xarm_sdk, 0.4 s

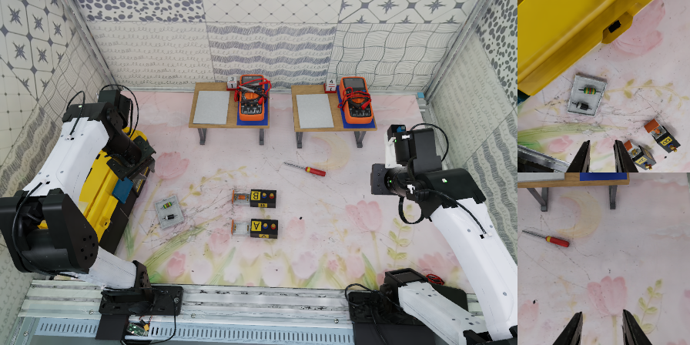R 258 -273 213, 58 0 -81, 0 -100 1, 36. L 284 311 168, 12 -12 -99, 71 -69 17, 23. Camera -143 -3 863, 53 3 -85, 3 -100 -2
right.set_servo_cartesian([257.7, -273.3, 212.7, 179.6, -35.4, 0.4])
right.set_gripper_position(329)
left.set_servo_cartesian([284.4, 310.8, 168.2, 170.1, 0.0, 45.8])
left.set_gripper_position(210)

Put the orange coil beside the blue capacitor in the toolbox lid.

right.set_servo_cartesian([257.7, -273.4, 212.9, 179.6, -35.5, 0.4])
left.set_servo_cartesian([298.6, 227.9, 132.8, 175.2, -5.6, -3.8])
left.set_gripper_position(225)
